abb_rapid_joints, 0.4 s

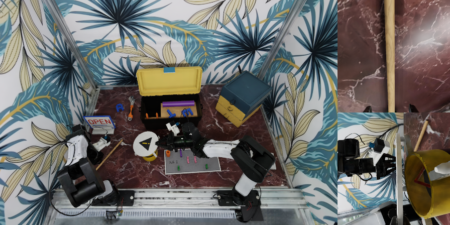R joints 46 96 43 34 -40 77, 223 84 155, 3 97 -25, -2 -25 -97, 4. L joints 30 76 48 -63 -1 62, 170 404 71, -3 1 -100, -54 -84 1, 33. Camera -146 11 974, 56 2 -83, 0 -100 -2
T_ROB_R: MoveAbsJ [45.8,96.1,42.8,34.4,-39.9,77.0], vmax, fine, tool0;
T_ROB_R: g_MoveTo 3.8;
T_ROB_L: MoveAbsJ [30.1,75.7,47.7,-62.8,-0.5,61.8], vmax, fine, tool0;
T_ROB_L: g_MoveTo 33.3;

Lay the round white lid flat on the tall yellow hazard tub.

T_ROB_R: MoveAbsJ [45.3,96.0,41.3,35.2,-40.5,76.7], vmax, fine, tool0;
T_ROB_R: g_MoveTo 0.0;
T_ROB_L: g_MoveTo 33.9;
